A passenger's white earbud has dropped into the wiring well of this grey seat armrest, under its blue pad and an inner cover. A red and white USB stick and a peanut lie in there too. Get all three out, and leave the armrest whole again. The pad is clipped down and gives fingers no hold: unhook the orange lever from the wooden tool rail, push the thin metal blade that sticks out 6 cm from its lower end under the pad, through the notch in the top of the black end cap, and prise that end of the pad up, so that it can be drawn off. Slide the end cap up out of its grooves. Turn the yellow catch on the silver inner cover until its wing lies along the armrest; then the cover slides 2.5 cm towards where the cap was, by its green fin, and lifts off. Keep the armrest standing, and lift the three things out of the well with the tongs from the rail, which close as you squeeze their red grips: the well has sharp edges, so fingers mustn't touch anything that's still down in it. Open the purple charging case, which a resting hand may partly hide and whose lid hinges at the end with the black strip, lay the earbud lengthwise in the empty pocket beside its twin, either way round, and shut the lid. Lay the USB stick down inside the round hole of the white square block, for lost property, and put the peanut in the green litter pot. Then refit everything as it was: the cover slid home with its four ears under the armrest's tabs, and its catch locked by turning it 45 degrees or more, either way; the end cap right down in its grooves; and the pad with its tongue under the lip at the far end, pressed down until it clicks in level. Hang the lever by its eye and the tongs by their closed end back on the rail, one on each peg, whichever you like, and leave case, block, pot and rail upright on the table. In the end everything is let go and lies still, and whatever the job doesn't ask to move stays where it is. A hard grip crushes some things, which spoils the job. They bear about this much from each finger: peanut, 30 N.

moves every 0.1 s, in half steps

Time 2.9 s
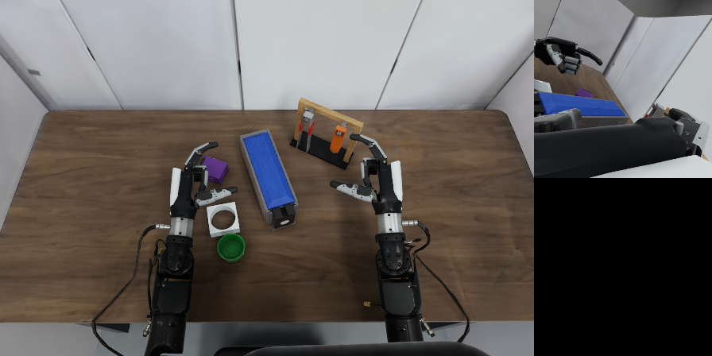C562 R542664348408494538535449579096e570690244 L475671350591492541460457581095e450688243

R497500503503498484500
R496502507507494466500 L496500501
R495498509509494461491 L496500501
R495496509509494461491 L497502501
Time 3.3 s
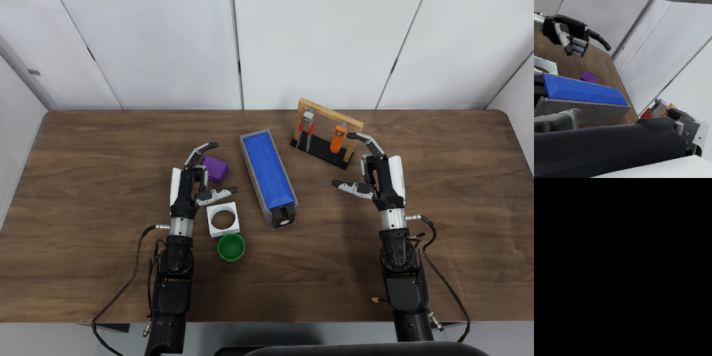C562 R542664349408512536523440577092e575689247 L475671350591492541460457581095e450688243

R493500508509492461495
R495500509509494461500
R496500511509494461500
R493498508509494461500
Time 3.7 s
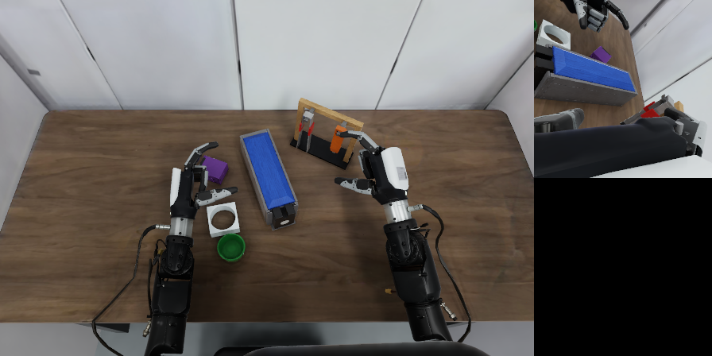C562 R541665351413535534502433574089e583687251 L475671350591492541460457581095e450688243

R495498509509494461494
R495496509509494461494
R497498510507494460492
R497498510509494461494
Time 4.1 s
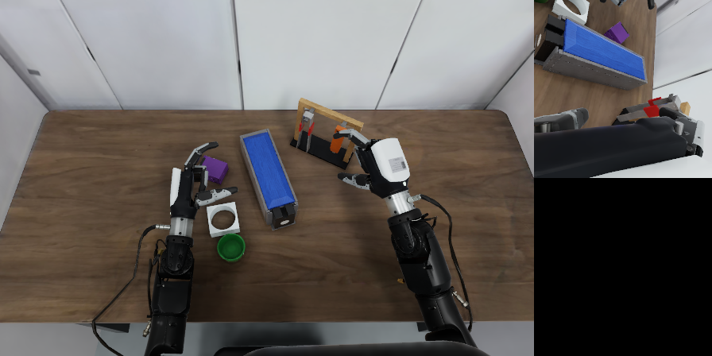C562 R541665352424555533481431570078e590683256 L475671350591492541460457581095e450688243

R496498511509494461500
R494498511509494461500
R493496508509494461495
R493496508508494463495
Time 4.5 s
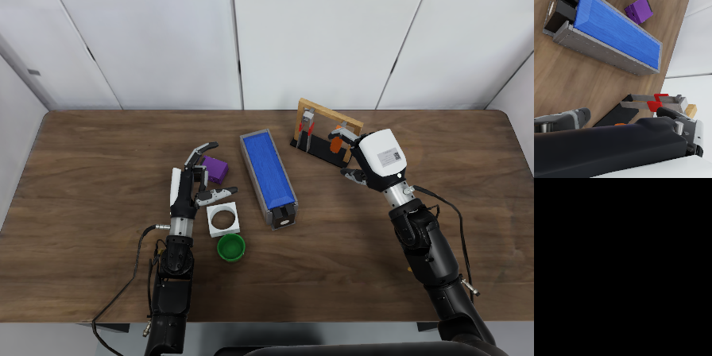C562 R540666354440572534460436565073e595679262 L475671350591492541460457581095e450688243

R495496509508494463493
R495496509509494461494
R495496509509494461495
R493496508509494461500
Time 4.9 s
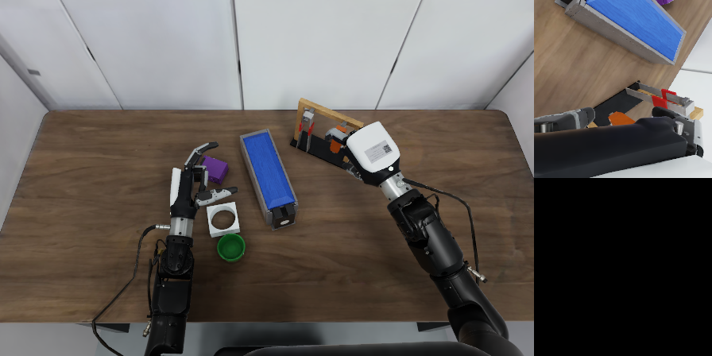C562 R540666356460584537442446561063e599674268 L475671350591492541460457581095e450688243

R493496508509494461500
R493496508509494461500
R494496511510494461494
R492496510510492461494
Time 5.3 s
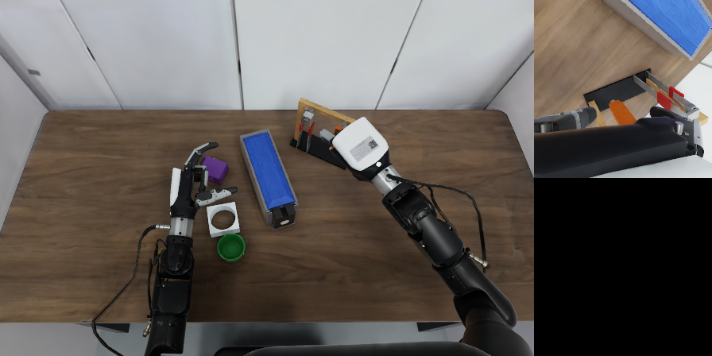C562 R539667358482590541427460556058e601670274 L475671350591492541460457581095e450688243

R493496508509492461493
R495496509509494461495
R495496509509494461500e495478534
R495496509509494461500
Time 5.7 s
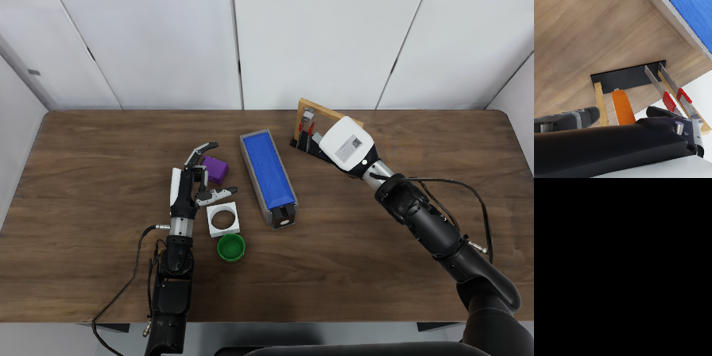C562 R538667359505589545416479551051e602665281 L475671350591492541460457581095e450688243

R494496511509494461495
R492494510510494461495
R498496514509496473495
R501500515505498485500e509468524
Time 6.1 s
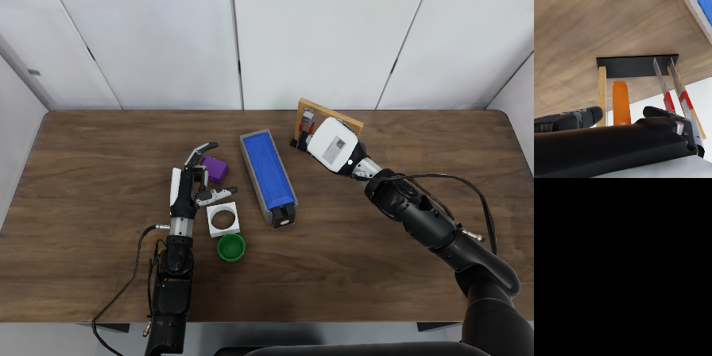C562 R537668361522584550412495547044e601661286 L475671350591492541460457581095e450688243

R508502515504500489500e512468521
R509500518503500490500
R507500517503500490500
R506500514502500492500
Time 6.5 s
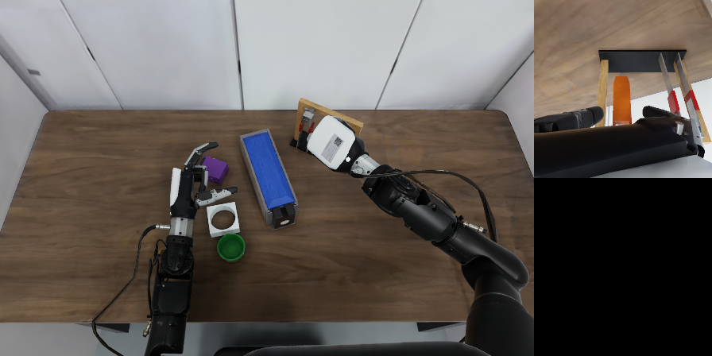C562 R538668363527582551412500547043e603657288 L475671350591492541460457581095e450688243

R503498509
R503498505e504488508
R503498503e504490506
R503496503
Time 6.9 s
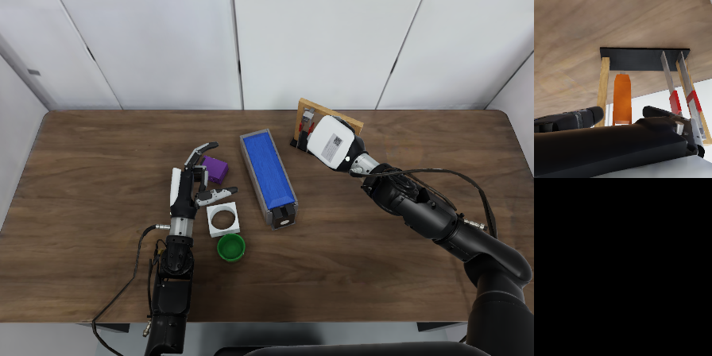C562 R539669364528581552411501546043e603655289 L475671350591492541460457581095e450688243

R501496503
hold
hold
hold
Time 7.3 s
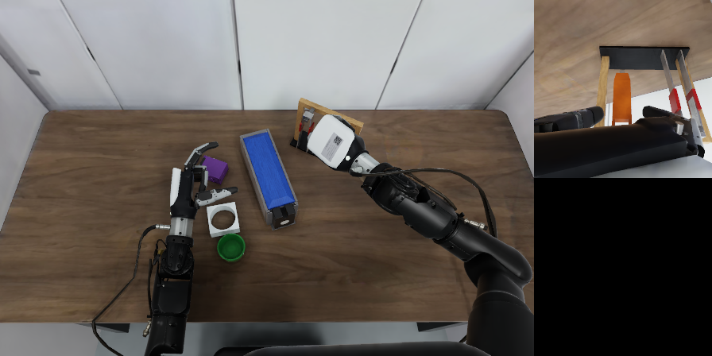C562 R539668364528581552411501546043e603655289 L475671350591492541460457581095e450688243

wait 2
R507504511500502500495
R514506521500502500495
R517508526500502500494
R517506526500500500495
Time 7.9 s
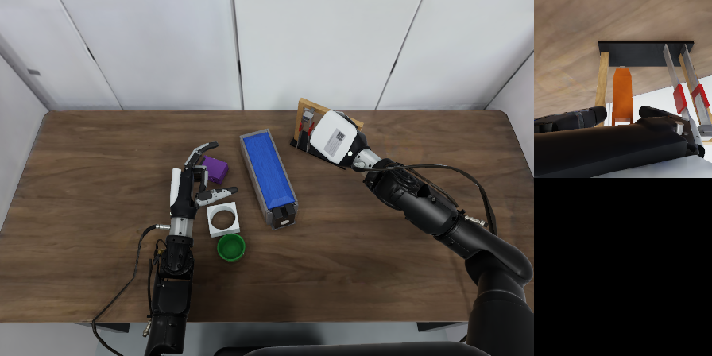C562 R541669368528581551412501547034e604654290 L475671350591492541460457581095e450688243

R512504516e508484507
R508502509e508484507
R503500505 L509498497504508514500
L519496494507514530500
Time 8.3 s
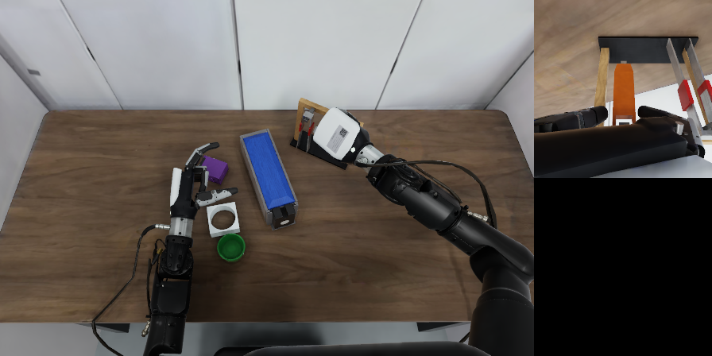C562 R542670370528581551412501547033e605652291 L476672349592497539464455582095e449687243

R499500502500500500471 L521496494509518537500
R498500499500500500471 L521494494510518535500
R498492499500500500483 L520496496510518535500
R497486497500500500483 L520498496509518537500
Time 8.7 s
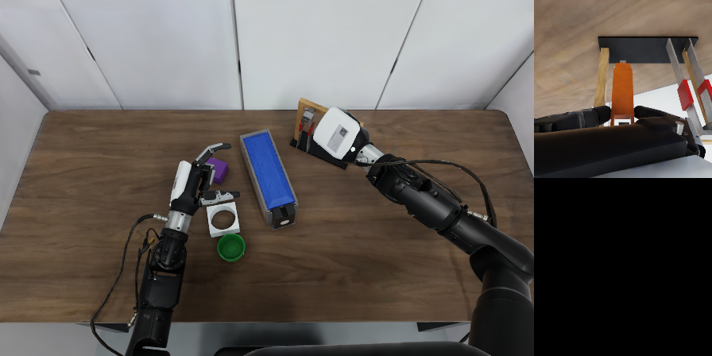C562 R542670370528581551412501547023e605652291 L480673348594518528486445582095e441686247

R487490481500500500483 L520498496509518537500
R478498465 L521494494509518537500
R472502457 L521494494509520537494
R473506453 L521494494510520535494
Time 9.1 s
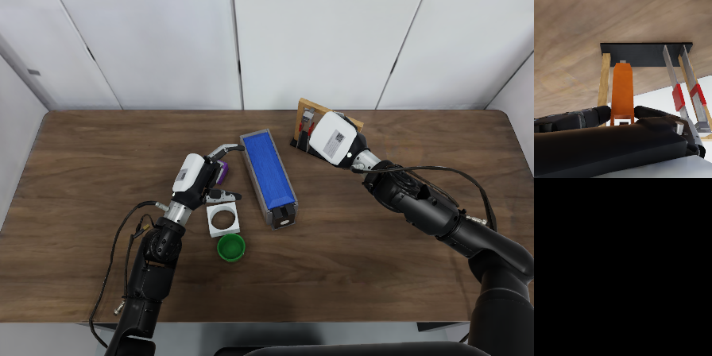C562 R539668365529581551412501548023e604653290 L485673347590539518510440579094e434683251

R475500448510494495490 L520496496510518535500
R476492444520490492490 L520494496509518537500
R477494442524484491490 L520494496507518536500
R480494445528482490490 L520494496510518535500
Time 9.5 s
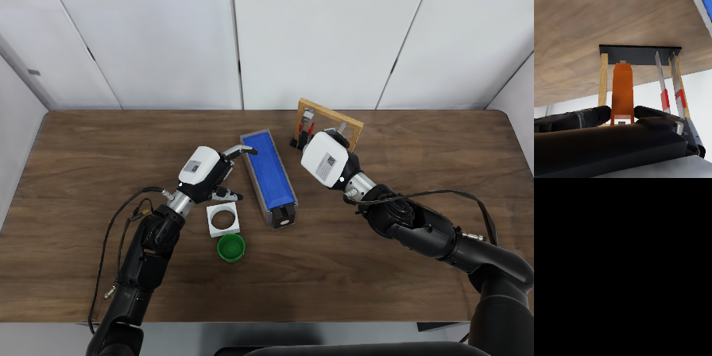C562 R535665355529570565409499541023e605657286 L489674345580559510534441574092e428679257

R480494445528480490490 L520494496510518535500
R481496443526478490490 L522494497510518535500e469468543
R480496439528476492490 L522492497510518535500
R481496437527476494490 L520496498509518537500
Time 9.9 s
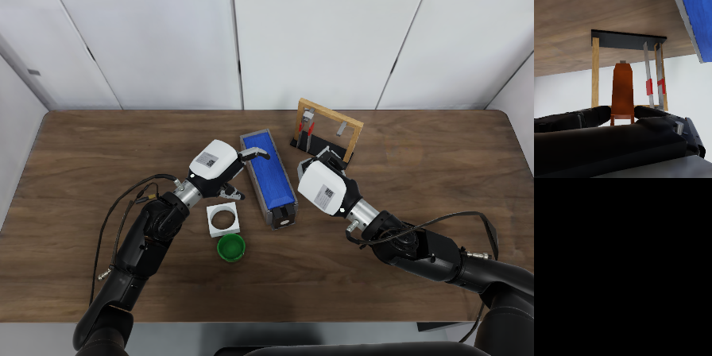C562 R531662345522552583404498526023e610659279 L493674344565576505556448565092e424673265

R479502430522474497490 L520496498509516537494
R476502425520472496490 L521492499509516537494
R477504423516470497490 L522490497508518532500
R477504423509468499490 L520490498509516530500
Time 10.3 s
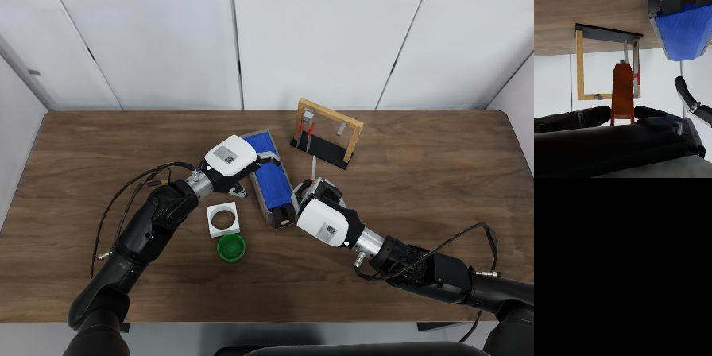C562 R526662332504539592400497506023e615660273 L497674343546589503573461556086e422668273

R485504443504478499490 L513494500507512523500
R484506444501478498490 L516494497508512521500
R479508436495472496490 L516496497507514525500
R481508443494476498490 L516494495505512523500
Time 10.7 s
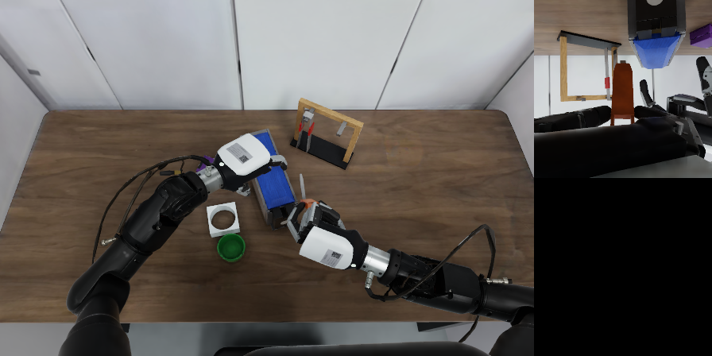C562 R522663320489540591401498489023e618657270 L500675342532595503582471549086e423663279

R482508446490476497490 L520492498508514526500
R480508445487476494490 L522494497508514526500
R483504455490480492490 L518494497506512521500
R486508466489484494490 L518494495506512519500
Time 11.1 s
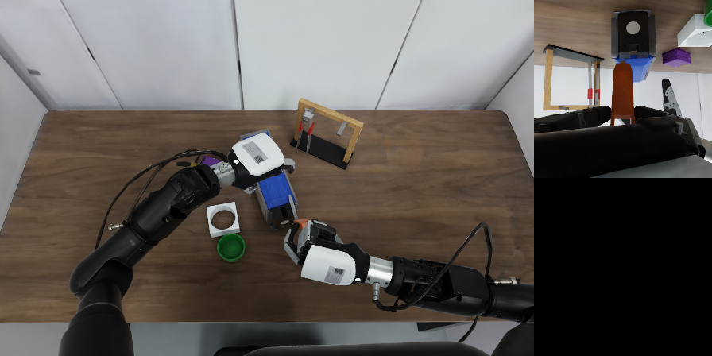C562 R519665311478548585403500475023e620654271 L503675342517598504589483542086e425659285

R490514472489488494490 L516496497506512521500
R491516476490490492490 L516496497506512519500
R492512480491490495490 L513494498506510514500
R495504490497494497490 L509502499503506511495
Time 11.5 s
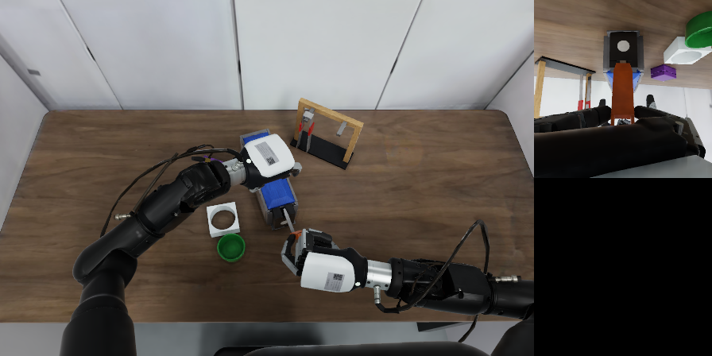C562 R517667307474555580405501469023e621653272 L505675341506600506593492535085e427656289

R499502496 L506510500503506511495
L507514498503506509500
L507516498501504509500
L505516497501504509500
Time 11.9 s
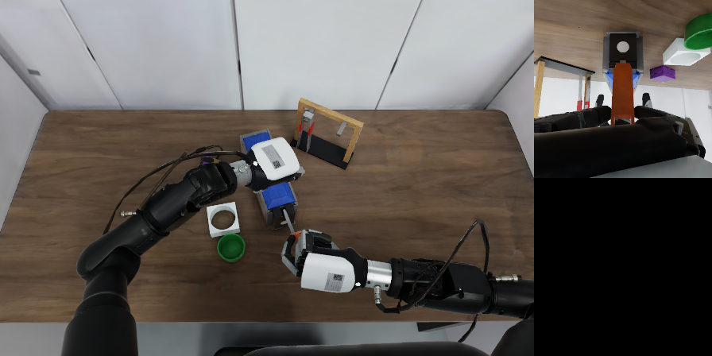C562 R517668307474555580405501468023e621653272 L506677341501600508595497533082e428655290

L504512499501504509500e499486510
L503506499501504504500e497486510
hold
L497500503
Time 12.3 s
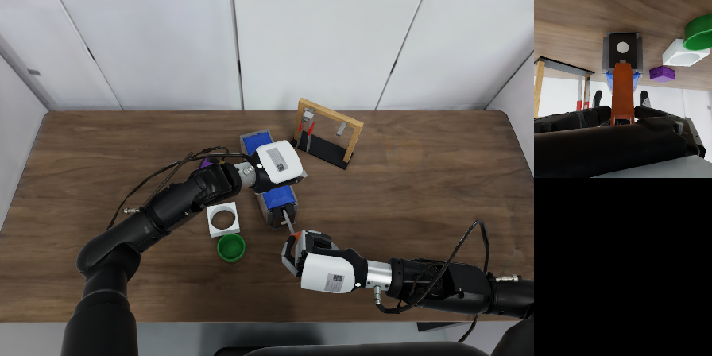C562 R517668307474555579405501468023e621653272 L507678341498600508595499530082e428654292

hold
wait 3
R499512502
R497524503502500501490
R499530504
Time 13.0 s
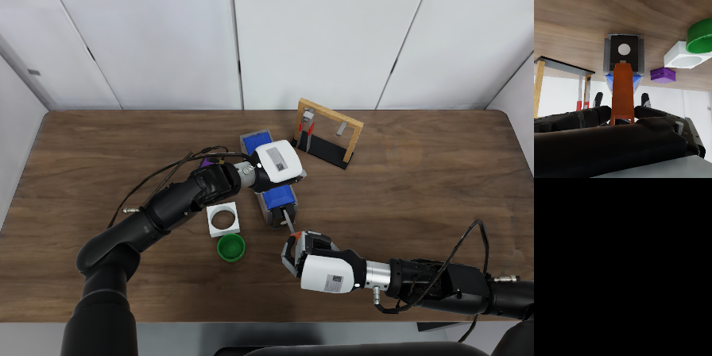C562 R517670307474554580405503468023e620654272 L507678341498600509595499530081e428653292

R499532504
R496518513501502503490
R493506523
R491504527
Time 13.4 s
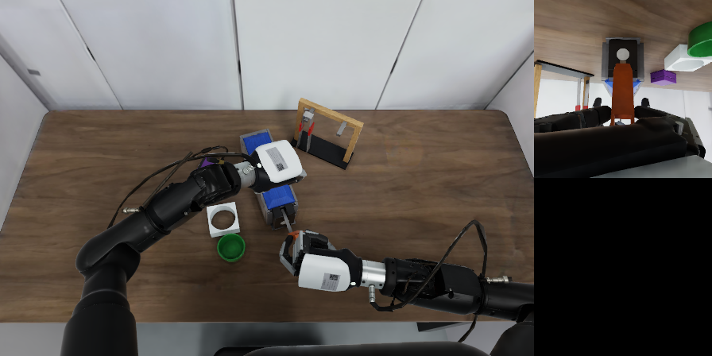C562 R516673309474553581405502468023e619656271 L507678341498600509595499530081e428653292

R493504529502502501490
R493504529
R493502529504500501490
R497506516506500502490
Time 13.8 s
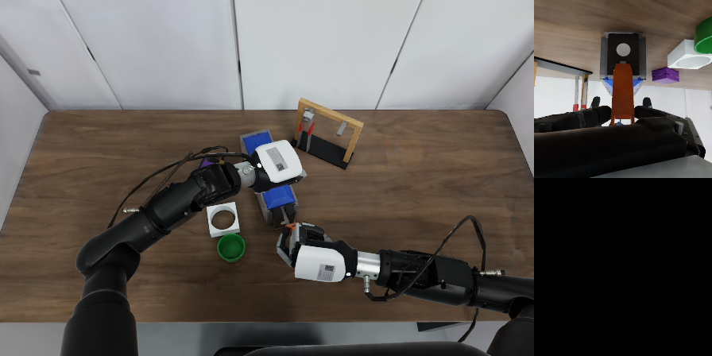C562 R515673314474551582405502468023e617656273 L507678341498600509595499530081e428653292

R499510502510502503490
R500510494511500506490
R501512490509500505490
R502512492509500505490
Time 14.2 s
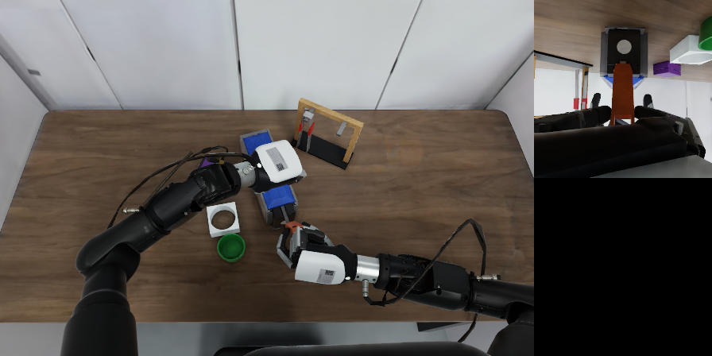C562 R515675313473544586405503468023e617659271 L507678341498600509595499530081e428653292

R502512492509500505490
R502510492509500505490
R502510492509500505490e493530464
R501510492511500506490e492532460
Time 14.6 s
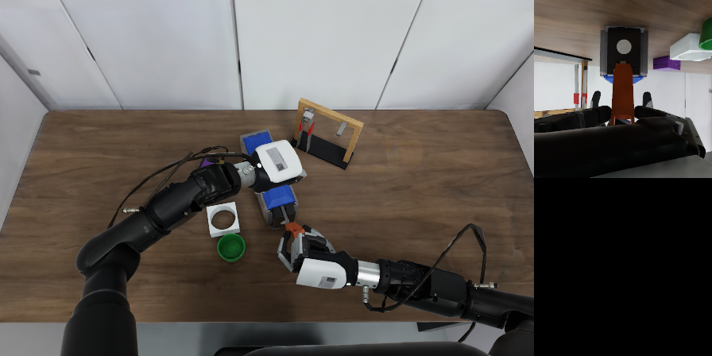C562 R516676312471536589405503468023e617662267 L507678341498600509595499530081e428653292

R502510492509502505490
R502508492509502505490
R501508492509500505490
R502494494507500504490e493520468
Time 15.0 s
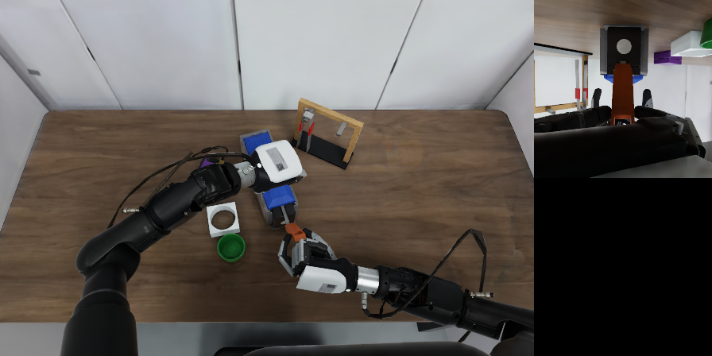C562 R516677311471529591405503468023e616665262 L507678341498600509595499530081e428653292

R505478497506502502490e497514472
R504480499
R502488501
hold
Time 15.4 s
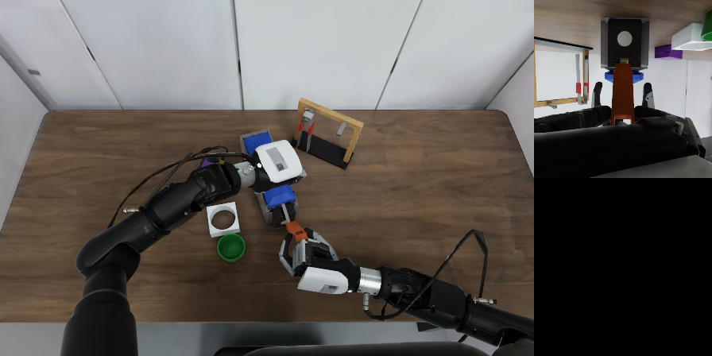C562 R517675310471528592405502469023e615667259 L507678341498600509595499530081e428653292

hold
hold
L497510501
L496520501500498500500
L494528500497498501494
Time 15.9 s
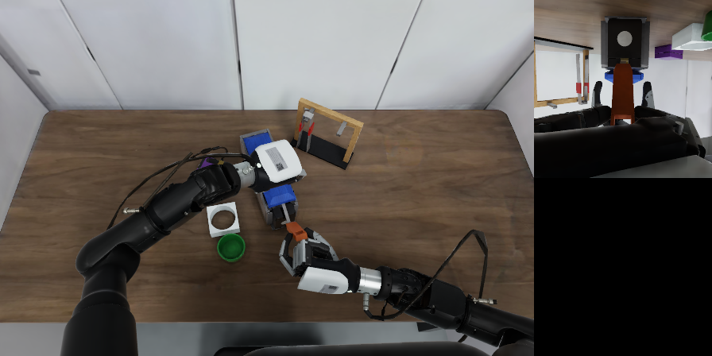C562 R517675310471527592405502469023e615667259 L506680341499600509595499531080e428654291

L496530499497498501494
Re494512486 L498522499
Re493512483 L501514498
L503510499e495494503
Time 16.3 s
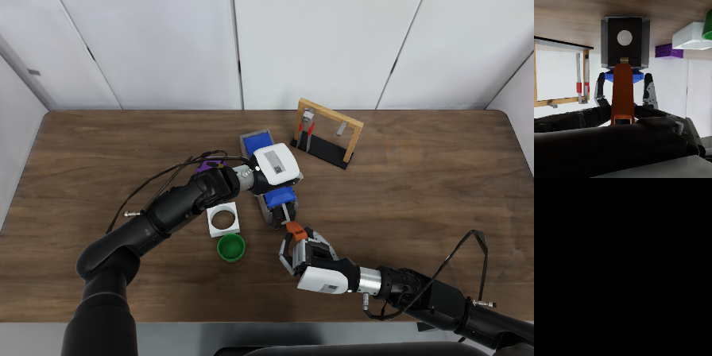C562 R517675311471527592405502469023e615668257 L506683341498600508595499532076e428655290

L503508499e495492503
L498506499499500502460
L497500503500500500460
L497500503500500500460
